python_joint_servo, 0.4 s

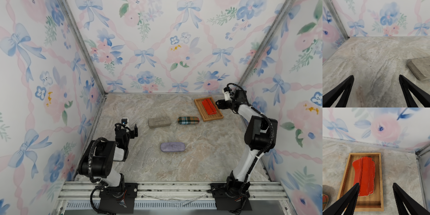R joints -12 117 87 -13 -18 -16, 551 -373 112, 74 15 -65, 20 -98 0, 70. L joints -3 90 14 58 -5 1, 367 298 71, 95 3 -31, 2 -100 -2, 93. Camera -126 88 875, 63 -1 -77, 0 -100 2
right.servo_j([-0.217, 2.036, 1.511, -0.223, -0.318, -0.283])
right.gripper.move(0.070)
left.servo_j([-0.045, 1.566, 0.239, 1.012, -0.089, 0.024])
left.gripper.move(0.093)

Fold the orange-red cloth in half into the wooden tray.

right.servo_j([-0.217, 2.009, 1.492, -0.236, -0.324, -0.285])
